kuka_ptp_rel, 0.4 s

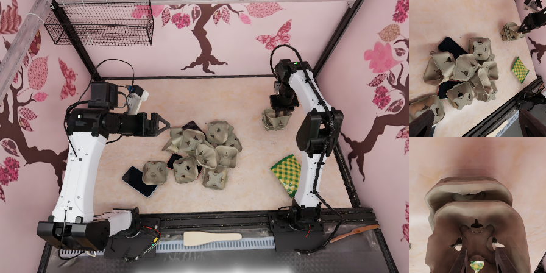R joints 3 128 121 -86 6 2, 421 -304 121, -4 -11 -99, 1 -99 11, 29. L joints -3 72 85 -73 35 -2, 263 187 301, 36 -60 -71, -32 -80 51, 92. Camera -126 47 917, 49 -2 -87, -4 -100 0

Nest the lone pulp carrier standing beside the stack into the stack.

R: PTP_REL {A1 -0.03, A2 0.00, A3 -0.92, A4 0.79, A5 0.06, A6 -0.37}
R: GRIP(43.2)
